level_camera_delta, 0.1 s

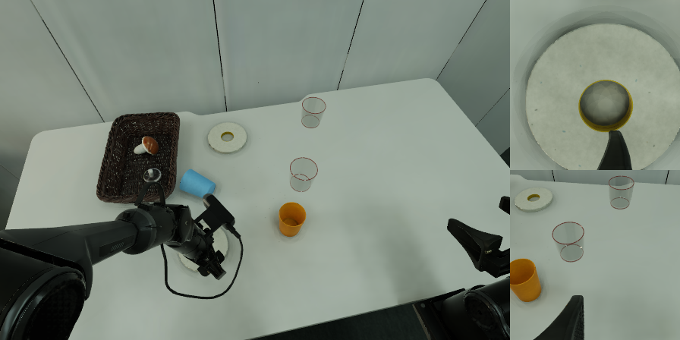R 347 409 194, -33 48 81, 93 2 37, 100. L -109 643 218, 13 98 12, 67 0 -74, 65. Camera 711, 0 83 56, 100 0 0

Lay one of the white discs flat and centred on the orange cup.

L503518502499501501499
